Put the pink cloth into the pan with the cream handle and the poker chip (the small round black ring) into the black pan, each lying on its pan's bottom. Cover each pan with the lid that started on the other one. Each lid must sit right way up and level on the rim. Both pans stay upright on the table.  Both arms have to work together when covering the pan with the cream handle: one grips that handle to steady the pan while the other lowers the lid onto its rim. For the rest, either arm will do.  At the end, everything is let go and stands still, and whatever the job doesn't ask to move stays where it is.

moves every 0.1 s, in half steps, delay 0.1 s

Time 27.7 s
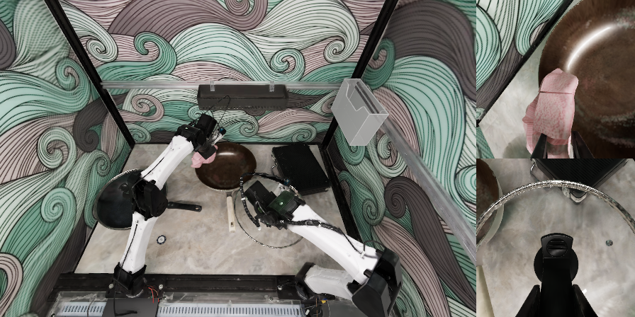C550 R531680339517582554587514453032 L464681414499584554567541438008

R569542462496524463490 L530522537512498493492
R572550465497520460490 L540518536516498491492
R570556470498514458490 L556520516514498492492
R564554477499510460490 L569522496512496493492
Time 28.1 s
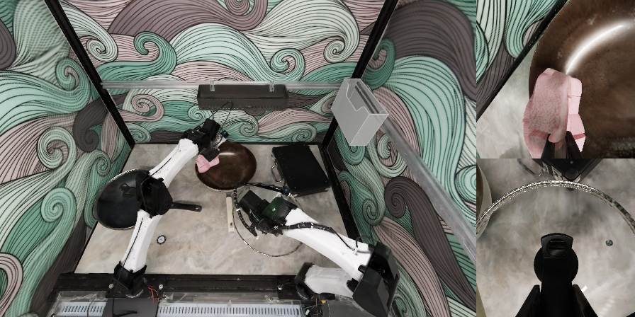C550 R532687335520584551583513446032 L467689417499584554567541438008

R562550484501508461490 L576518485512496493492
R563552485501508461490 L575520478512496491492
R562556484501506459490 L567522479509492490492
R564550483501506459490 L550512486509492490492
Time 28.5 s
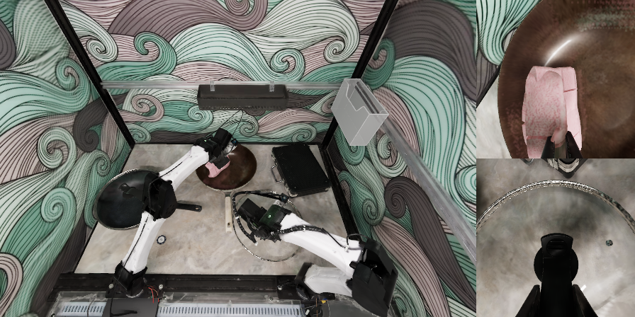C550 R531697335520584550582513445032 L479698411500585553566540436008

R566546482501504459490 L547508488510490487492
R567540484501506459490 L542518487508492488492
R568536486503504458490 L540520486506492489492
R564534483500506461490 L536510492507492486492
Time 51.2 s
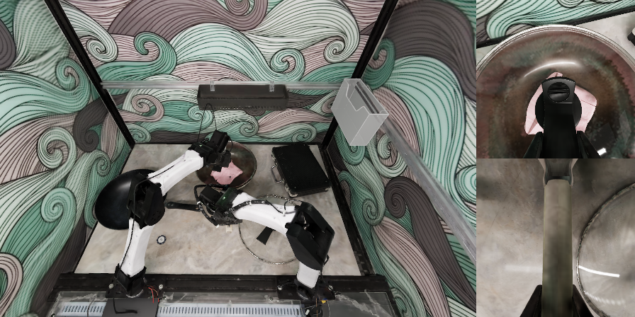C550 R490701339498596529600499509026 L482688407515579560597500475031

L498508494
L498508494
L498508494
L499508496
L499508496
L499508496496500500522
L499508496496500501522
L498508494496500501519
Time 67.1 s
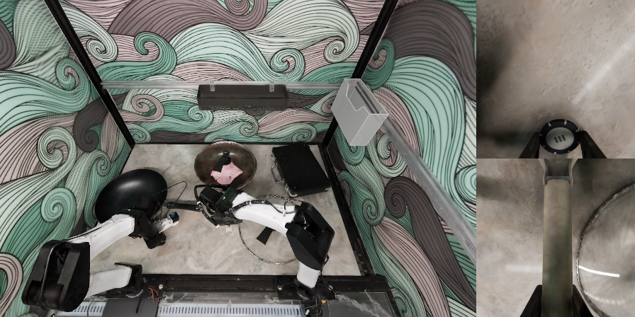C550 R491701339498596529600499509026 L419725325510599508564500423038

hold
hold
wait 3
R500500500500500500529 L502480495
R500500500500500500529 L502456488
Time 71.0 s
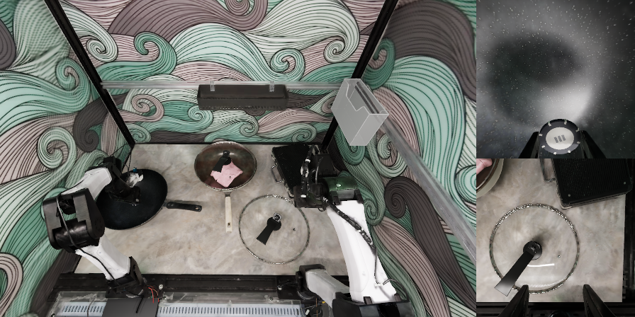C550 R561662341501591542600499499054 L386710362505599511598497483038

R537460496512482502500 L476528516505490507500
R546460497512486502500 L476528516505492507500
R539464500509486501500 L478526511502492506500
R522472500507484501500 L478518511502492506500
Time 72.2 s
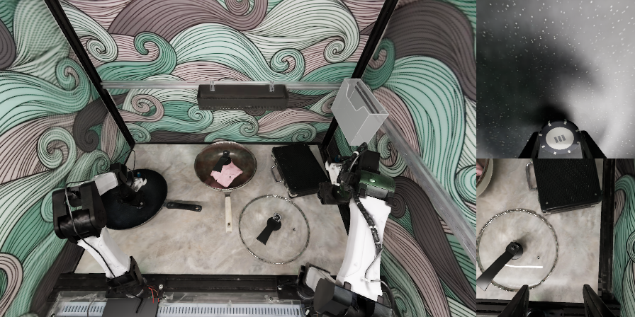C550 R576656340498589546600500504054 L385721364505599513599497483038

R498482501507494501500 L482502499500492504500
R494484500507494501500 L482498499500492504500
R492484501507496501500 L482496499500492504500
R492484501507496501500 L482496499500492504500
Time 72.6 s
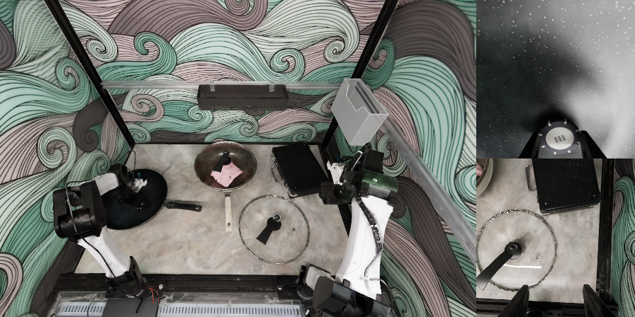C550 R577656340498589546600500505054 L385722365505599513599497483038

R492484501507496501500 L482496499500492504500
R494486500507496501500 L484496498500492504500
R496490500 L489496500500494504500
R497492499 L494496500
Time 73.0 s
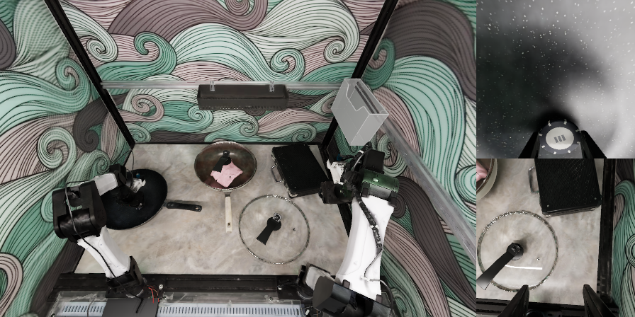C550 R576654341496588548600500507054 L383722364503599512599499487038

R499494498 L498496501
L499496503
L500496504
L501496504
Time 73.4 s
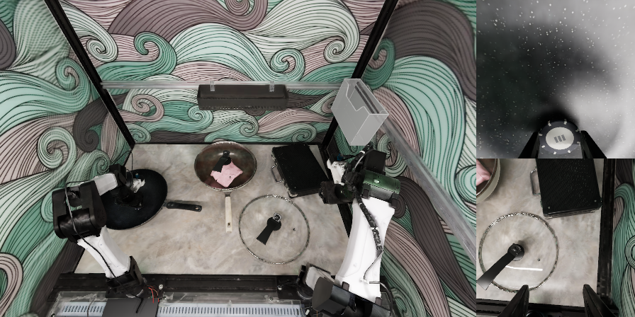C550 R576654341496587549600500507054 L383722364502599512599500488038

L501496504
L501496504
L501496504
L501496504
L501496504
L499496503
L499496503502502499518
L499496503502502499518
L501496504502502499511
L501496504
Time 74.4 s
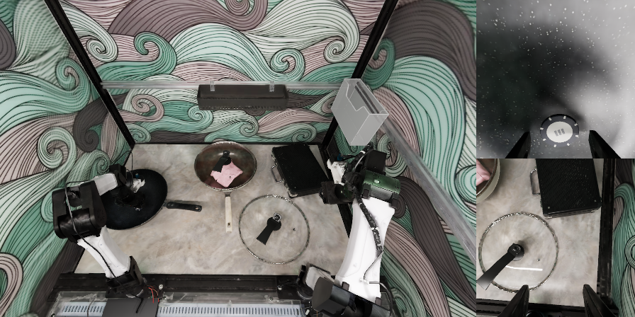C550 R576654341496587549600500507054 L383722364502599512599500488054

L501496504
L501496502
L502468499
L503440497
L530404490504504499500
L560384478505506496500
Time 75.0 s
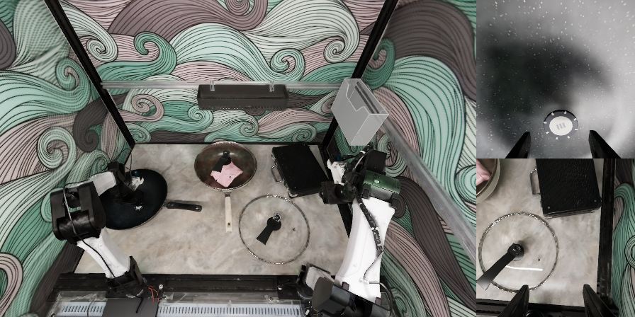C550 R576654341496587549600500507054 L382714366501599516599502487054

L600390460505510491500
L628406453504512490500
L639422449502510488500
L638434447499508487500
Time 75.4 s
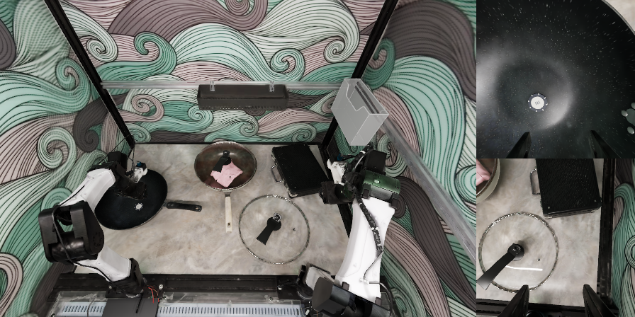C550 R576654341496587549600500507054 L400694363504597525597502477054

L639450444499504487500
L638456447502502488500
L642468452505502491500
L639480455506500493500
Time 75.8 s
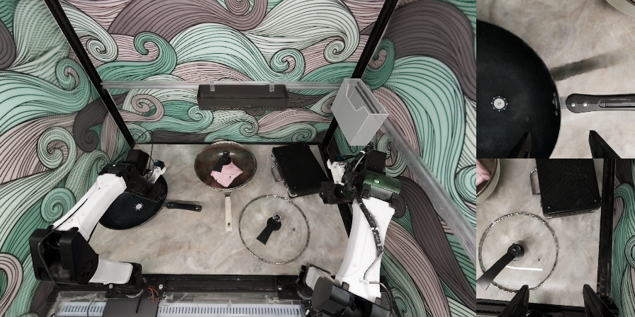C550 R576654341496587549600500507054 L425684355512595529594498466054

L636498458507498495500
L634508463507496495500
L633512470511494496500
L635514476514492497500
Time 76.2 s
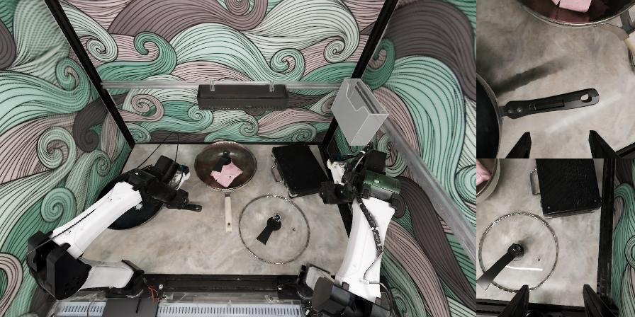C550 R576654341496587549600500507054 L451682347520593531590495457054

L637518482514492497500
L642516488516492496500
L644506494519494494500
L649500496522494491500
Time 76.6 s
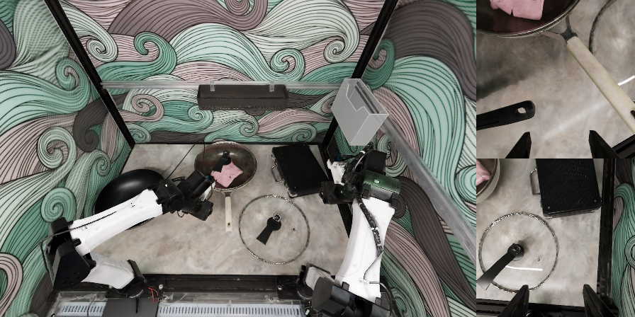C550 R576654341496587549600500507054 L475684339523591534587496451054

L650508493522496491500
L650516492521496494500
L649526490521498494500
L650530492521500494500
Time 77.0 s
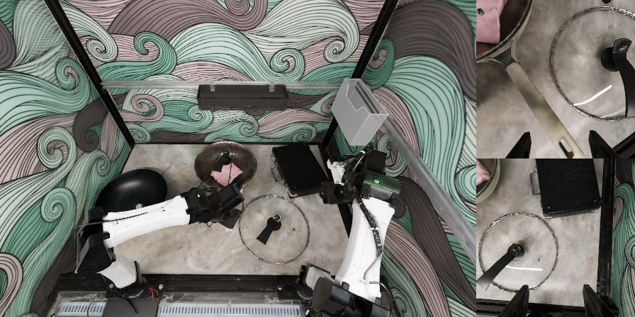C550 R576654341496587549600500507054 L500685334528587539584497446054

L647536491522500491500
L647538491522500491500
L626536492521500494500
L606532496517498495500
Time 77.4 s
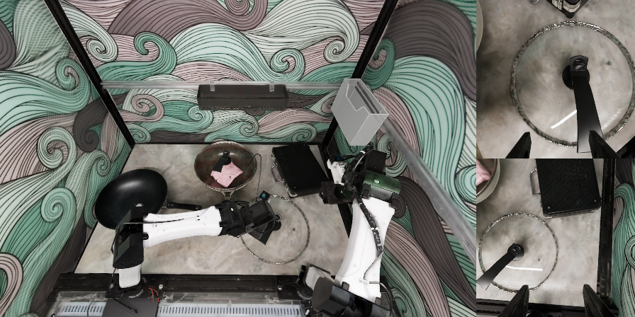C550 R576654341496587549600500507054 L524691330534583544580498441054

L558522505514496497500
L527514513510494498500
L504512516509492501500
L503514514507492501500
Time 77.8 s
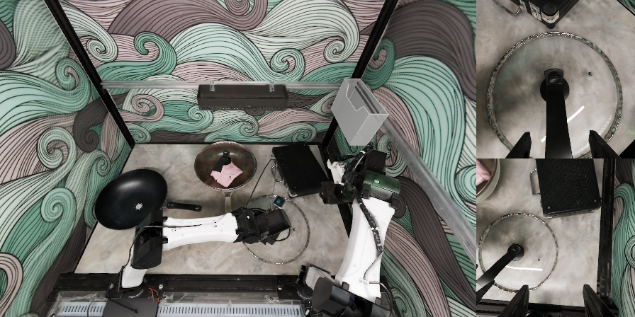C550 R576654341496587549600500507054 L531692329536581546580499440054

L503514514507492501500
L503514512507494501500
L504514509504496500500
L502512506
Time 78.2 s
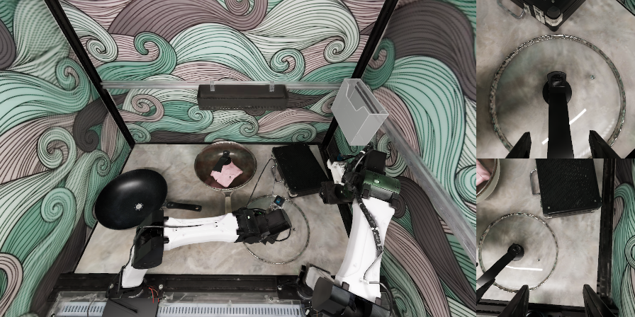C550 R576654341496587549600500507054 L531692330535580549581500441054

L501510502
L498508501
L497506499
L497508497
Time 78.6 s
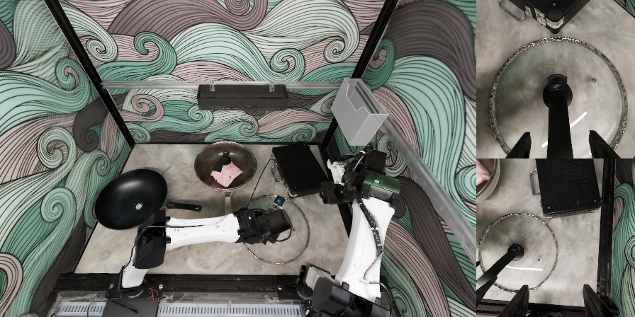C550 R576654341496587549600500507054 L532693331536579550582500442054

L495508498
L495508498
L497506497
L497504499
hold
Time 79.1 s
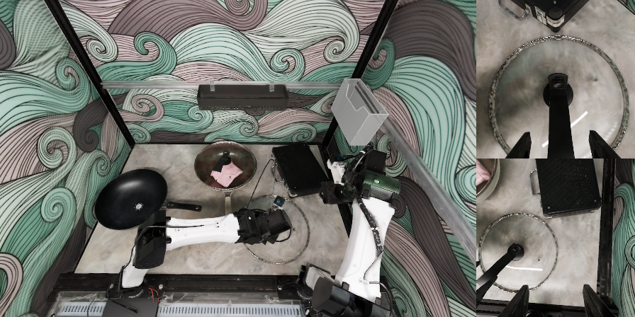C550 R576654341496587549600500507054 L532694331535579550582501442054

hold
L504518505
L511534511503502501500
L515550516
L517554517
L517540517
L516528517505504496500
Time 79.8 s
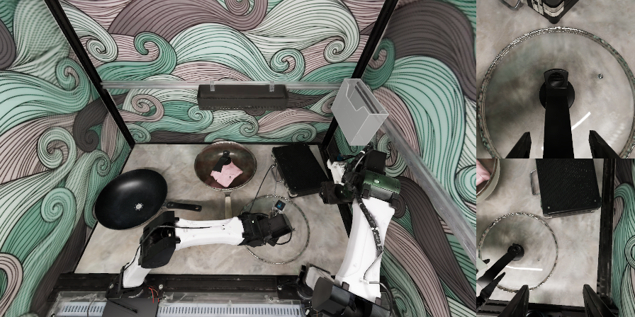C550 R576654341496587549600500507054 L534703331534580550581502441054

L514520518504504494500
L510518520
L509510518
L509510516
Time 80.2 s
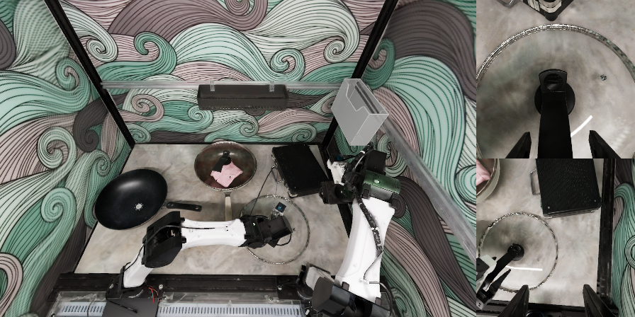C550 R576654341496587549600500507054 L535706332535579550581502441054

L507512512
L505516513
L503520514
L503516512
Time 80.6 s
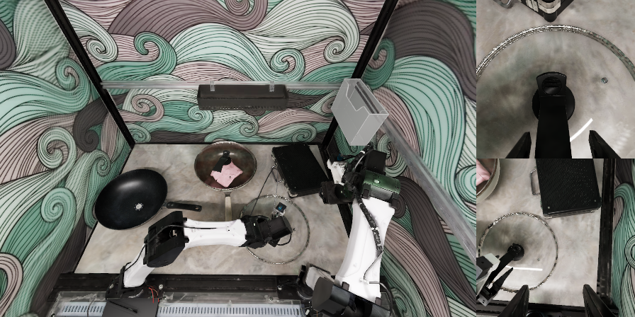C550 R576654341496587549600500507054 L536708333536578551580501441054

L502510510
L503504507
L503502507
L501502508
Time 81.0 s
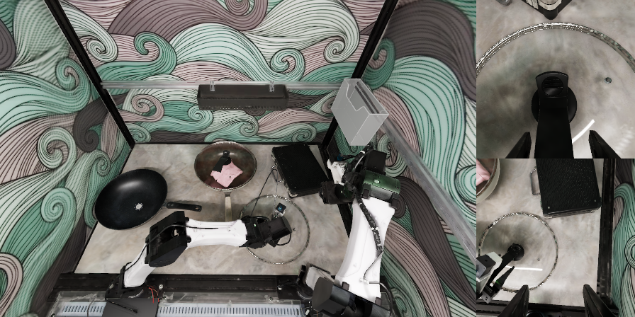C550 R576654341496587549600500507054 L536709333536578551581501441054

L501502508
L500500506
hold
hold
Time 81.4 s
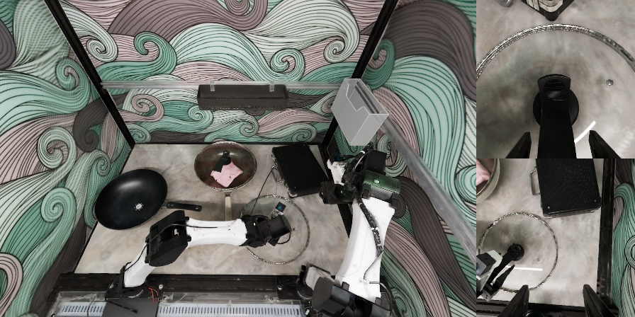C550 R576654341496587549600500507054 L536709335536578551580501440054

hold
hold
hold
hold
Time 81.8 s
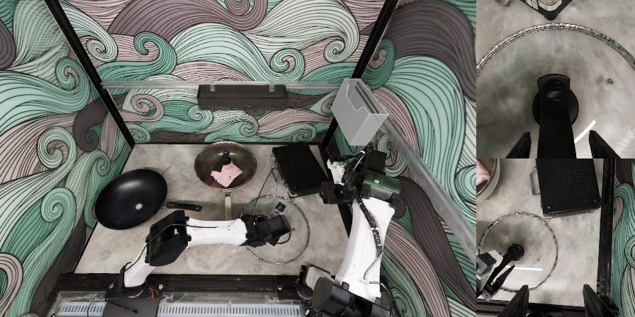C550 R576654341496587549600500507054 L536710334536578550580501440054

L500500500500498500460
L500500500500498500460
L502500499500500500465
L504498499500500500470
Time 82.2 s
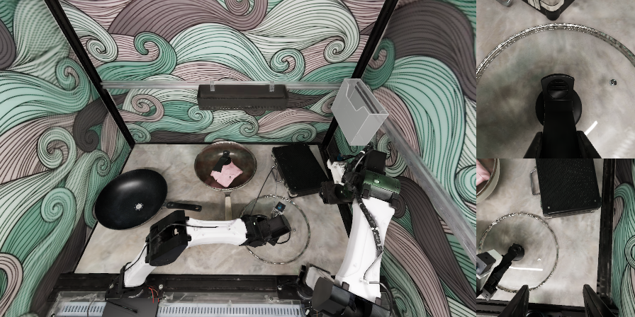C550 R576654341496587549600500507054 L535710335536578551580502441031

L504500499500500500470
L503500497500500500470
L504498499
L504498499
L505486502505500496490
L507474506510500492490
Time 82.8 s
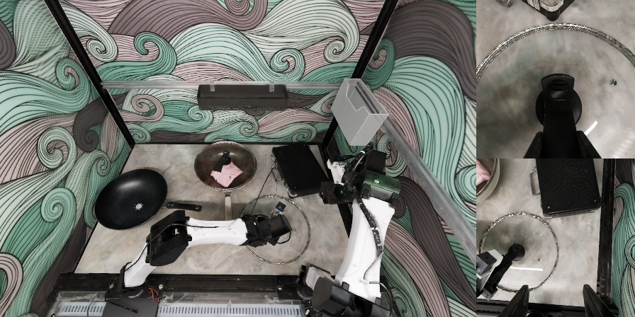C550 R576654341496587549600500507054 L536710335536578551580502441031

L506458510512500491490
L509442516514500488490
L507430512512500491490
L503416507508500493490
L501414504503500497490
L499414503499500498490
L503420503
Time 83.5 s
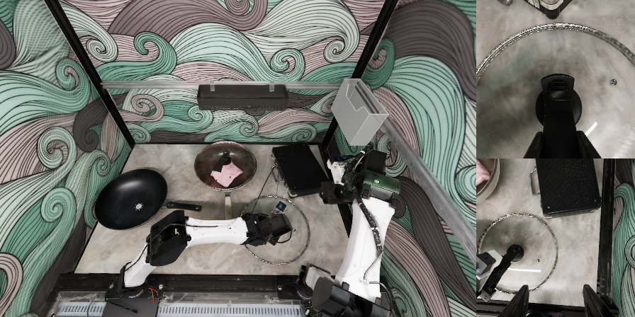C550 R576654341496587549600500507054 L535708334533581548580503440031

L507428506505498491490
L512432508508498488490
L513434510510498487490
L513436512509498486490
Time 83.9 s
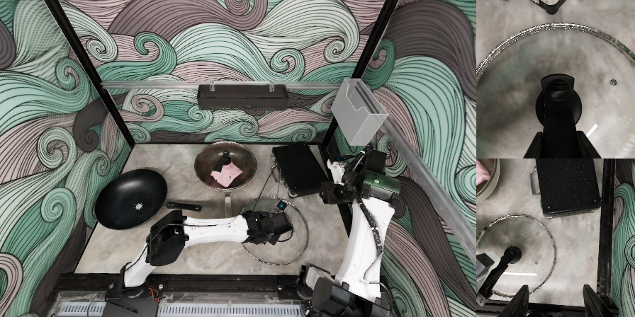C550 R576654341496587549600500507054 L534707333531583547579504439031

L512436514509496486490
L512438514509496486490
L513440512509498486490
L516442513509498486490
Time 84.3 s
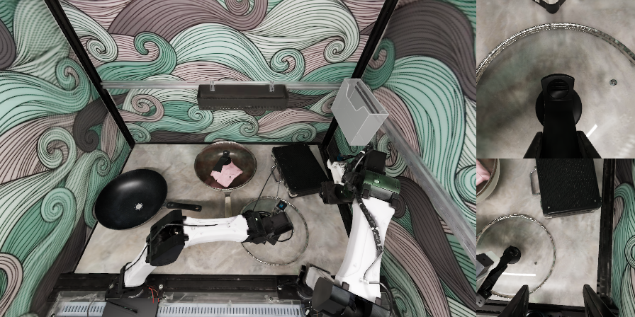C550 R576654341496587549600500507054 L534706333530583546579505439031

L516444513510498483490
L516444513509498484490
L518448512509498484490
L515456511509498486490
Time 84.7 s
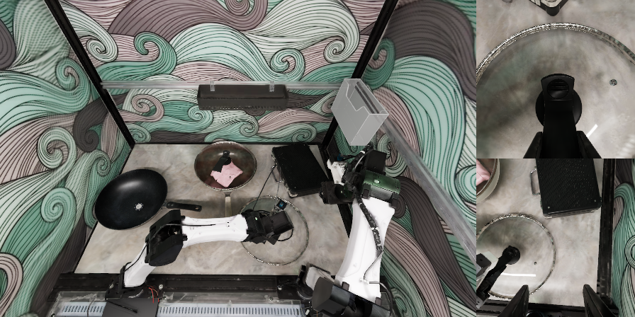C550 R576654341496587549600500507054 L534703333532582547579504439031

L515470511508498488490
L513484510506498493490
L509496507
L505504502
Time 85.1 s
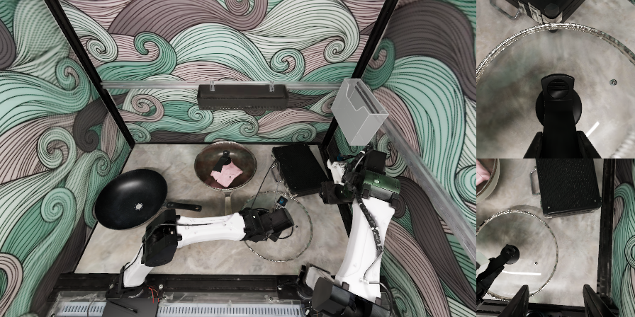C550 R576654341496587549600500507054 L535698334536579550580502440031

L503508501
L502510499
L502510499
L500510500
L500512500
L500512500
L499512498
L500512500
L500486500499498503490
L500462500501496502490
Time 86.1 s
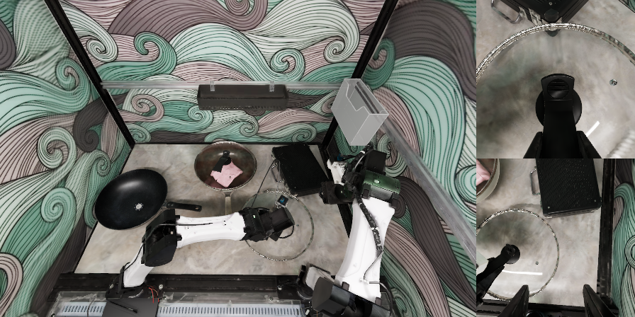C550 R576654341496587549600500507054 L536697335536579550580501440031

L497420499501490502490
L494392500499486503490
L476378499498482505490
L461382494497480510490
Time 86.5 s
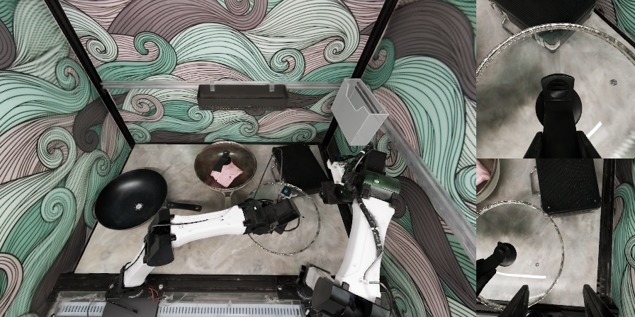C550 R576654341496587549600500507054 L539677337539575553583497444031

L417418486494480517490
L380454481493478525490
L358506479490480530490
L352516480490482528490
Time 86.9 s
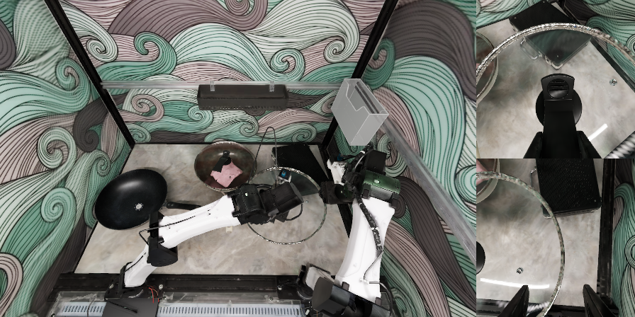C550 R576654341496587549600500507054 L531662336534575556587498451031

L362500484493484516490
L404482491500488504490
L411478499503486497490
L408486502503486497490
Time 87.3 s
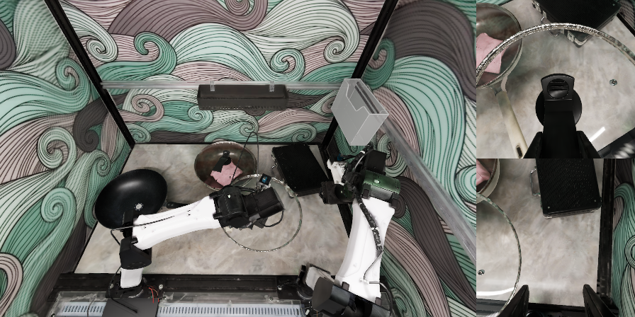C550 R576654341496587549600500507054 L515662332527579555589502454031

L393500502501484502490
L408504502500486506490
L408504502501486504490
L406506501501486504490
